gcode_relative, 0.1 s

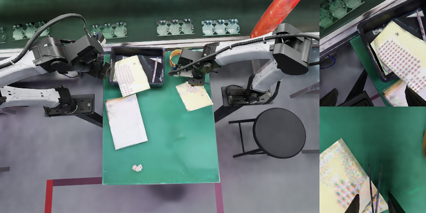R 87 -160 0, 1 9 -100, 98 -20 -1, 37. L 117 231 161, 37 -20 -91, -50 -87 -1, 91. Camera -237 4 889, 23 0 -97, -6 -100 -1

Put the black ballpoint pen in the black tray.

T1 G91 G1 X-0.1 Y0.6 Z0.0 A0.0 B0.0 C0.0 S0.0
T2 G91 G1 X0.0 Y0.0 Z0.0 A0.0 B0.0 C0.0 S91.6
